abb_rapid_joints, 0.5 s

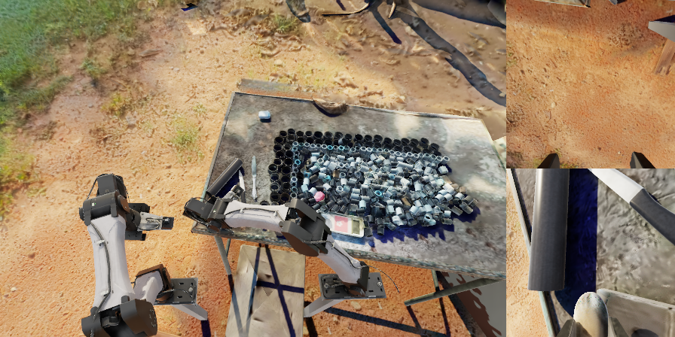R joints 69 132 106 -44 40 105, 281 132 57, 68 1 -73, -50 -73 -47, 24. L joints 19 56 61 -82 6 111, 159 349 172, 23 -3 -97, -97 5 -23, 51. Camera -159 25 955, 55 -2 -83, -3 -100 0
T_ROB_R: MoveAbsJ [69.2,132.3,106.3,-43.9,39.7,104.6], vmax, fine, tool0;
T_ROB_R: g_MoveTo 23.6;
T_ROB_L: MoveAbsJ [18.6,56.0,60.6,-82.1,6.5,111.1], vmax, fine, tool0;
T_ROB_L: g_MoveTo 51.4;

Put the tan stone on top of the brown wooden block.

T_ROB_R: MoveAbsJ [69.0,133.8,104.0,-40.8,39.9,104.9], vmax, fine, tool0;
T_ROB_R: g_MoveTo 19.5;
T_ROB_L: g_MoveTo 52.1;
